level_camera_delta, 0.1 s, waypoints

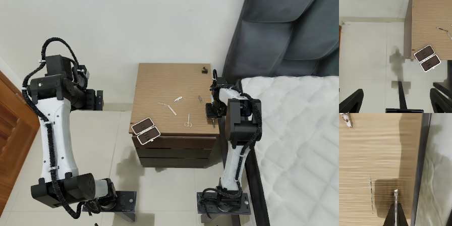R 221 873 559, 0 99 13, 100 0 -1, 3. L -293 582 432, -1 88 47, 100 0 1, 94. Camera 1374, 0 83 56, 100 0 0

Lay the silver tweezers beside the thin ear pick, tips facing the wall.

R500511498499500499518 L500500500
